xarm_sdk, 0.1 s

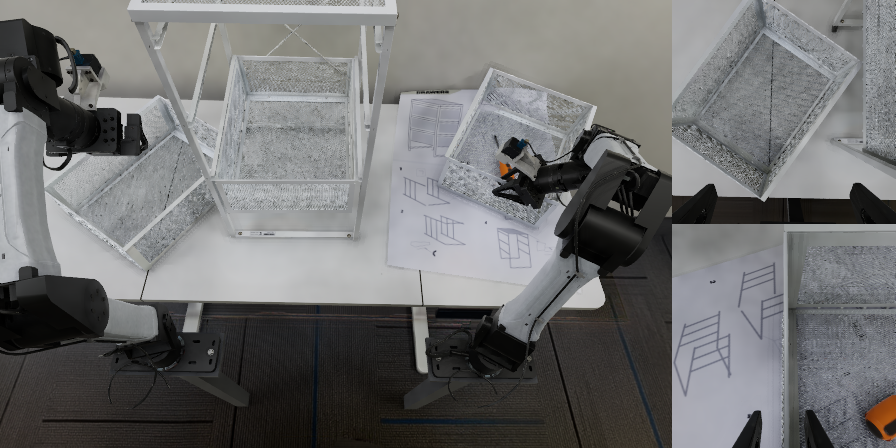R 358 -383 93, 32 59 -74, 88 -48 1, 31. L 278 360 302, 46 1 -89, 3 -100 1, 95. Camera -166 -11 828, 50 -1 -87, 2 -100 2
right.set_servo_cartesian([358.4, -383.4, 92.5, 179.4, -42.0, 62.0])
right.set_gripper_position(278)
left.set_servo_cartesian([277.5, 360.3, 302.4, 179.5, -27.3, 2.0])
left.set_gripper_position(850)

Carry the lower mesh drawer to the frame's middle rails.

right.set_servo_cartesian([356.0, -383.0, 91.9, 179.9, -41.8, 62.3])
right.set_gripper_position(0)
left.set_servo_cartesian([277.5, 360.3, 302.6, 179.5, -27.3, 2.0])
